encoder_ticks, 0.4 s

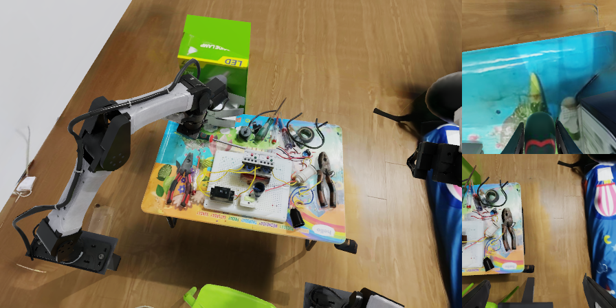R joints -12 77 100 -85 -5 -11, 274 -413 322, 49 0 -87, 1 -100 1, 92. L joints -32 142 120 -71 -17 -117, 425 165 24, 14 28 -95, 99 -11 11, 30. Camera -46 -77 814, 47 10 -88, 21 -98 0
1907,2923,3181,1086,1989,1918,92,1684,3662,3418,1239,1852,720,30

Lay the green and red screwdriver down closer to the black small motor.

1907,2923,3181,1086,1989,1918,92,1684,3662,3418,1239,1850,720,46
